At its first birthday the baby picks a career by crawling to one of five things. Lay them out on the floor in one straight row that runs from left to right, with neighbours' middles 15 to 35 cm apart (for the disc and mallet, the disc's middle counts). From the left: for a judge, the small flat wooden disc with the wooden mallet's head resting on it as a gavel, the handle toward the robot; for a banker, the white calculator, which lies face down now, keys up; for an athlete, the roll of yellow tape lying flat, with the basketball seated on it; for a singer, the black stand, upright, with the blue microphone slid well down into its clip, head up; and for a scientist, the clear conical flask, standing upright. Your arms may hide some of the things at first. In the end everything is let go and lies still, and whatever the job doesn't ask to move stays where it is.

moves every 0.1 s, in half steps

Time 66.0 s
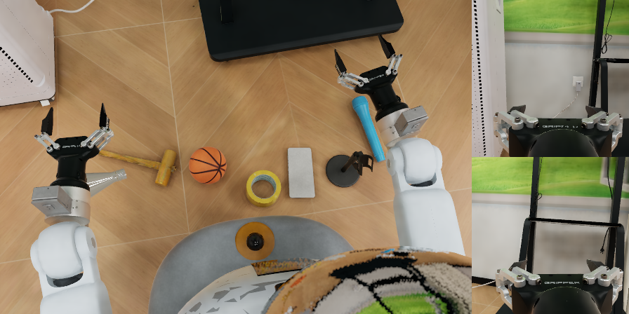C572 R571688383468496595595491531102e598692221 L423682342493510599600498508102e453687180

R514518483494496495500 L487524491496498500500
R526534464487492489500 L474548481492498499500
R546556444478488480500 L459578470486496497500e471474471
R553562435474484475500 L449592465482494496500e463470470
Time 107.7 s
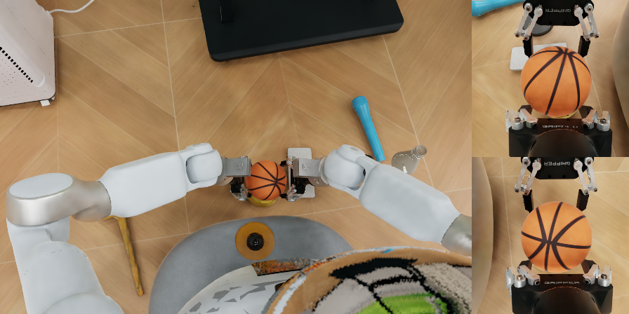C572 R534784326458590514503486599082e623677258 L517784327543590511497514401079e422664278

L498500504
L496500504
L496500504
L498502502
R498512500 L496512502
R496524500 L496524502
R498532498 L496532500
R500534496 L496534500
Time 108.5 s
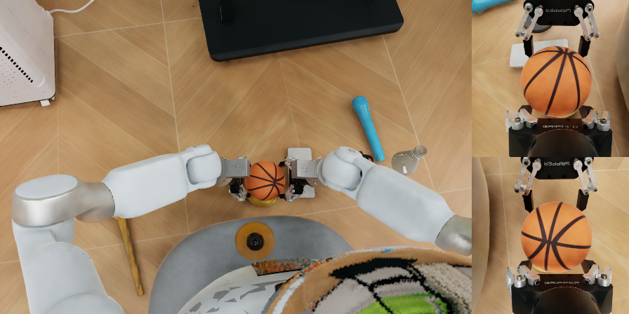C572 R534788327458590514503486599082e621679258 L516788327543590512497514401079e423666277

R502526498 L496528500
R502518498 L494520499
R510514499 L488514501
R518512498 L482512500
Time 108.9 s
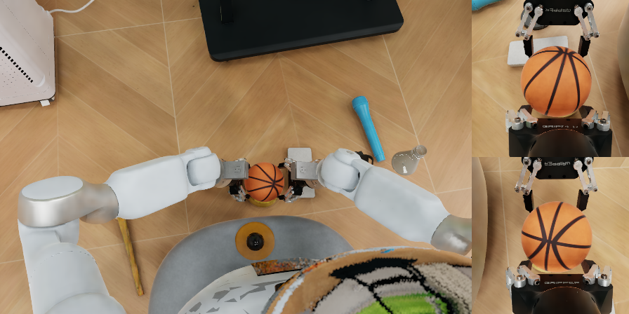C572 R534791327457589514502486599082e620680258 L516791327543589512497514401079e425667277

R522512498 L478512500
R526512499 L474514501
R524510498 L476512500
R520508500 L480510498
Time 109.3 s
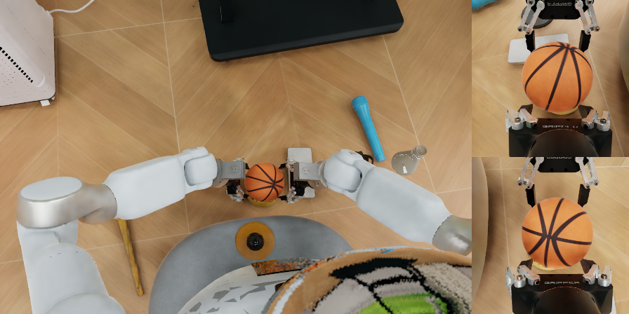C572 R535792327457589514502486599083e620680258 L514792328544589512497515401079e424667277

R516506500 L486508497
R516506500 L486508497
R516506502 L486508497
R516506502 L488506499
R512504501 L494504499
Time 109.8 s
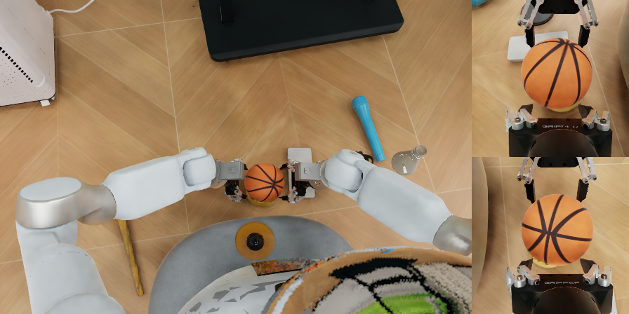C572 R536793327458590514502486599082e621679258 L513793328543589512497515401079e424667277

R506502501
hold
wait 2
R516484498 L484482498
R529466495500498500500 L470462495498498500500
